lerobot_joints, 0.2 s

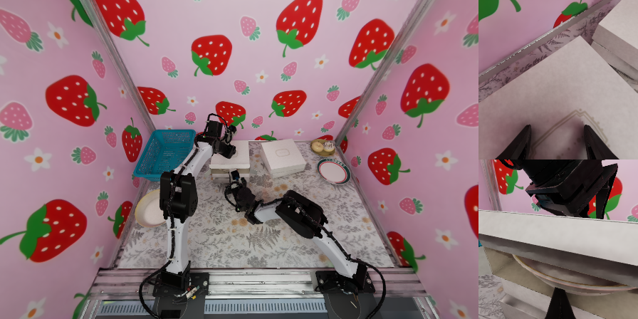R joints 54 142 79 66 32 -3, 435 130 97, 93 36 4, 36 -93 2, 0. L joints -13 127 114 -38 15 19, 556 133 145, 54 -39 -75, -61 -80 -2, 54. Camera -51 89 798, 64 -1 -77, -1 -100 0
{"right_j1.pos": 53.8, "right_j2.pos": 142.2, "right_j3.pos": 79.4, "right_j4.pos": 65.8, "right_j5.pos": 32.3, "right_j6.pos": -2.9, "right_grip.pos": 0, "left_j1.pos": -13.5, "left_j2.pos": 127.3, "left_j3.pos": 114.4, "left_j4.pos": -37.7, "left_j5.pos": 15.1, "left_j6.pos": 19.3, "left_grip.pos": 57}

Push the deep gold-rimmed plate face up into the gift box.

{"right_j1.pos": 52.5, "right_j2.pos": 143.1, "right_j3.pos": 81.6, "right_j4.pos": 66.1, "right_j5.pos": 31.9, "right_j6.pos": -3.1, "right_grip.pos": 0, "left_j1.pos": -13.5, "left_j2.pos": 128.2, "left_j3.pos": 115.0, "left_j4.pos": -39.1, "left_j5.pos": 14.8, "left_j6.pos": 19.4, "left_grip.pos": 58}
